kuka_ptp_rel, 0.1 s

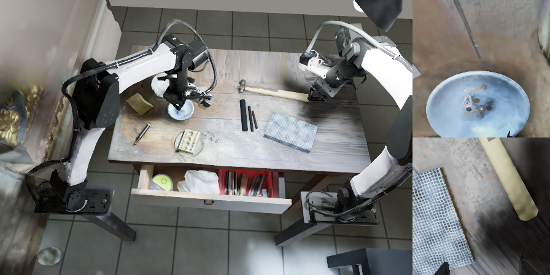R joints 7 96 78 -60 -12 -43, 340 -324 135, 17 23 -96, 78 -63 -1, 50. L joints -42 131 114 -75 0 70, 329 107 65, -2 2 -100, -93 36 3, 33. Camera -214 8 886, 45 1 -89, 3 -100 1

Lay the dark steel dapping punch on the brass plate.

R: GRIP(49.9)
L: PTP_REL {A1 -0.01, A2 -0.02, A3 -0.07, A4 0.11, A5 0.00, A6 0.02}
L: GRIP(31.9)
